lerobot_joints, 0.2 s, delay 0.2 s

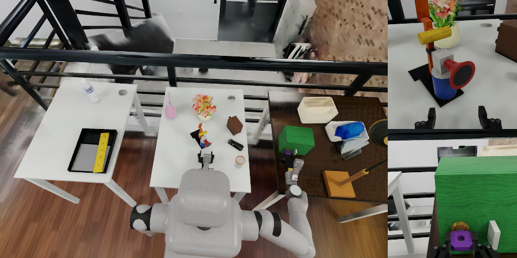R joints -14 44 -4 -71 50 -24 7, 470 -528 50, 99 -10 -9, -10 -100 1, 28. L joints -2 5 51 -92 -16 9 51, 449 -22 40, 97 -4 -26, -4 -100 0, 62. Camera -130 26 1279, 52 3 -85, 5 -100 0
{"right_j1.pos": -13.5, "right_j2.pos": 44.1, "right_j3.pos": -4.2, "right_j4.pos": -70.9, "right_j5.pos": 49.7, "right_j6.pos": -24.4, "right_j7.pos": 7.3, "right_grip.pos": 40, "left_j1.pos": -1.6, "left_j2.pos": 4.5, "left_j3.pos": 51.1, "left_j4.pos": -91.9, "left_j5.pos": -15.9, "left_j6.pos": 9.2, "left_j7.pos": 51.0, "left_grip.pos": 89}

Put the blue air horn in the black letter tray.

{"right_j1.pos": -13.3, "right_j2.pos": 42.6, "right_j3.pos": -2.0, "right_j4.pos": -70.6, "right_j5.pos": 60.2, "right_j6.pos": -20.8, "right_j7.pos": 13.9, "right_grip.pos": 19, "left_j1.pos": -3.2, "left_j2.pos": 2.7, "left_j3.pos": 50.3, "left_j4.pos": -88.4, "left_j5.pos": -16.1, "left_j6.pos": 8.1, "left_j7.pos": 51.8, "left_grip.pos": 89}
